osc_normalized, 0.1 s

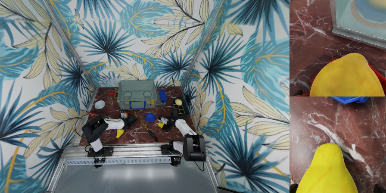R 213 -263 37, 21 31 -93, 88 -46 4, 92. L 298 141 35, 71 32 -63, 40 -92 -3, 86. Camera -105 -34 923, 60 -4 -80, -3 -100 3

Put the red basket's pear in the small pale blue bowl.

[0.000, 0.000, 0.000, 0.000, 0.000, 0.000, -0.95, 0.000, 0.000, 0.000, 0.000, 0.000, 0.000, -0.82]
